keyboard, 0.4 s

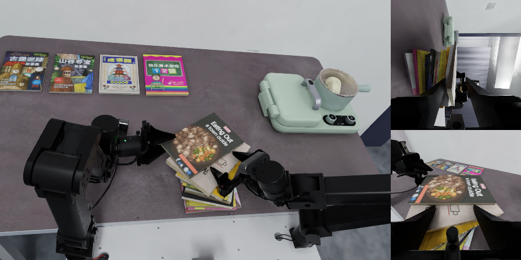R 209 699 465, -59 42 69, 76 0 65, 87. L 54 693 509, 95 6 30, 6 -100 3, 45. Camera 839, 14 77 62, 98 -18 0

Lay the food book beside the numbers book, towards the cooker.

R> d2 r1 w2 e1 L> a2 f3 i2 l4 x45
